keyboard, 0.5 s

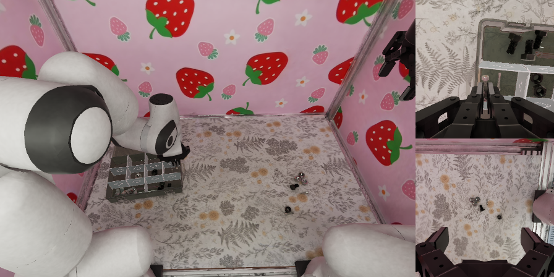R 429 347 445, 0 100 0, 3 0 -100, 85. L -146 765 521, 0 100 0, -98 0 -22, 5. Camera 866, -2 77 64, 100 2 0

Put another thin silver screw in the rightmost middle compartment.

L> a23 f47 w5 e3 x5
